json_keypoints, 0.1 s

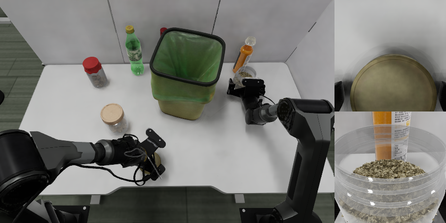R 556 -321 37, 97 -2 -26, -3 -100 0, 99. L 204 71 17, 17 -16 -97, -70 -71 0, 99. Camera 0 -3 722, 50 2 -86, 1 -100 -1
{"right": {"points": [440.0, -318.2, 68.0, 557.5, -262.0, 37.2, 554.4, -380.4, 36.9]}, "left": {"points": [183.8, 90.8, 134.0, 162.5, 28.9, 17.2, 246.0, 113.4, 17.7]}}

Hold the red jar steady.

{"right": {"points": [438.6, -318.0, 67.1, 555.5, -261.4, 34.3, 552.4, -380.6, 34.0]}, "left": {"points": [186.2, 91.1, 150.5, 165.9, 28.2, 33.9, 249.9, 113.1, 34.6]}}
